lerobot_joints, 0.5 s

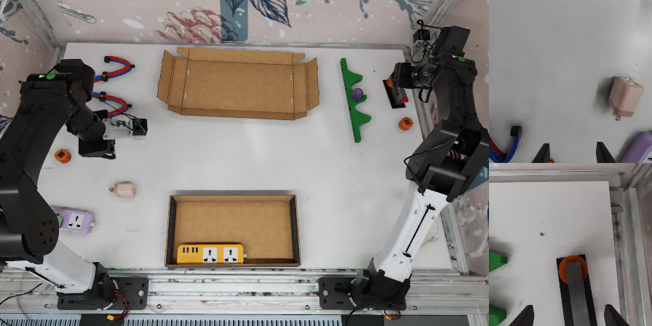R joints -18 139 125 -41 -9 -16, 573 -475 84, 56 -2 -82, -2 -100 1, 57. L joints 3 101 84 -71 5 82, 325 300 118, 1 -8 -100, -99 -17 0, 37. Camera -12 -4 847, 38 -2 -92, 0 -100 2
{"right_j1.pos": -18.4, "right_j2.pos": 139.3, "right_j3.pos": 125.1, "right_j4.pos": -41.1, "right_j5.pos": -9.4, "right_j6.pos": -15.5, "right_grip.pos": 62, "left_j1.pos": 2.6, "left_j2.pos": 101.2, "left_j3.pos": 83.5, "left_j4.pos": -70.9, "left_j5.pos": 4.7, "left_j6.pos": 82.5, "left_grip.pos": 40}

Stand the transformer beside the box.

{"right_j1.pos": -18.6, "right_j2.pos": 139.0, "right_j3.pos": 121.8, "right_j4.pos": -36.5, "right_j5.pos": -9.9, "right_j6.pos": -14.6, "right_grip.pos": 61, "left_j1.pos": 2.6, "left_j2.pos": 101.2, "left_j3.pos": 83.5, "left_j4.pos": -70.9, "left_j5.pos": 4.7, "left_j6.pos": 82.5, "left_grip.pos": 39}
